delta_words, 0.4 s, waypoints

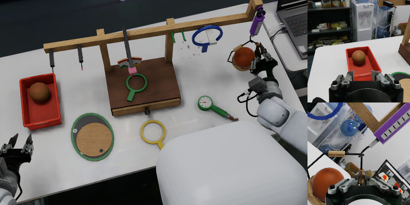R 372 1125 772, 2 19 98, 69 -71 12, 12. L -412 1135 435, -3 53 85, 100 0 4, 41. Camera 1314, 0 90 44, 100 0 0

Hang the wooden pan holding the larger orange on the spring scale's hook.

R left 1 down 5 near 2 tipnear 1 close 12 L right 0 tipaway 0 close 1
